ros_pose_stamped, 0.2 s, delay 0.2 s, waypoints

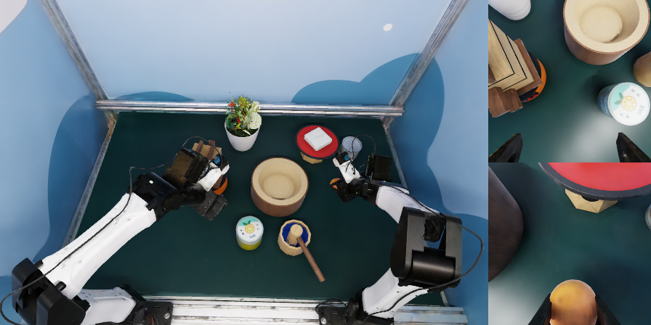R 408 -307 64, 56 32 -77, 50 -87 0, 35. L 283 101 200, 42 -35 -84, -65 -76 0, 86. Camera -80 7 901, 56 1 -83, 3 -100 1
right_pose: {position: {x: 0.4084, y: -0.3070, z: 0.0644}, orientation: {x: -0.909, y: -0.241, z: -0.329, w: 0.087}}
right_gripper: {position: 0.0355}
left_pose: {position: {x: 0.2834, y: 0.1012, z: 0.2000}, orientation: {x: 0.900, y: -0.330, z: 0.267, w: 0.098}}
left_gripper: {position: 0.0857}

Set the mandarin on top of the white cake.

right_pose: {position: {x: 0.4197, y: -0.3023, z: 0.0810}, orientation: {x: -0.909, y: -0.243, z: -0.328, w: 0.086}}
right_gripper: {position: 0.0293}
left_pose: {position: {x: 0.2834, y: 0.1014, z: 0.2001}, orientation: {x: 0.900, y: -0.329, z: 0.268, w: 0.098}}
left_gripper: {position: 0.0869}
